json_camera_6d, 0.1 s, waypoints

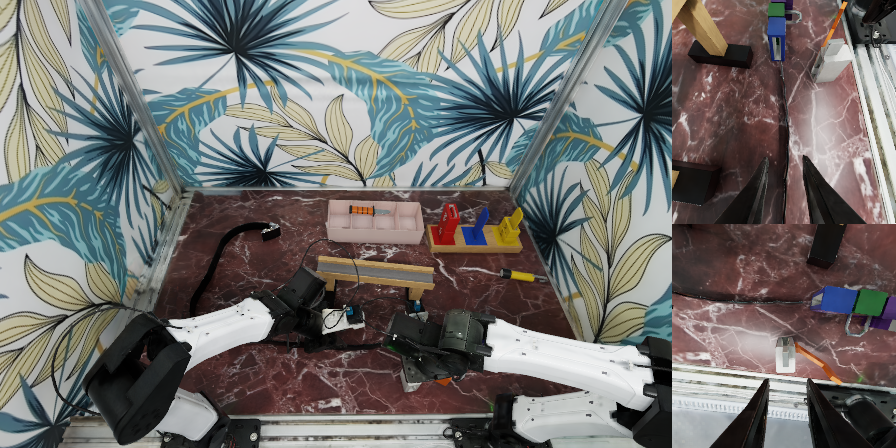R 172 295 724, -3 47 88, 99 -12 10, 35. L 12 263 805, 64 47 60, 2 77 -63, 35. Camera 865, 1 -63 -77
{"right": {"position": [0.172, 0.295, 0.724], "rotation": [-0.149, -0.874, 0.463, 0.988, -0.116, 0.098], "gripper": 0.035}, "left": {"position": [0.012, 0.263, 0.805], "rotation": [0.765, -0.423, -0.486, 0.024, 0.773, -0.634], "gripper": 0.035}}

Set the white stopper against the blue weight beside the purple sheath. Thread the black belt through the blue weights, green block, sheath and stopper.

{"right": {"position": [0.172, 0.296, 0.726], "rotation": [-0.137, -0.871, 0.471, 0.990, -0.108, 0.089], "gripper": 0.034}, "left": {"position": [0.012, 0.262, 0.806], "rotation": [0.761, -0.425, -0.490, 0.018, 0.769, -0.639], "gripper": 0.036}}
